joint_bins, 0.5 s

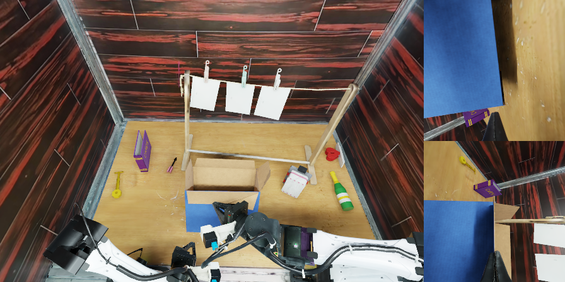R joints 80 68 46 2 29 -62, 162 46 260, 64 70 -31, 43 0 90, 3. L joints -111 72 33 -61 -60 -13, 84 125 112, 83 -23 -50, -48 14 -86, 0. Camera -101 53 893, 63 2 -78, 3 -100 0

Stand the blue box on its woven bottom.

139 127 124 132 134 129 0 128 128 128 128 128 128 1
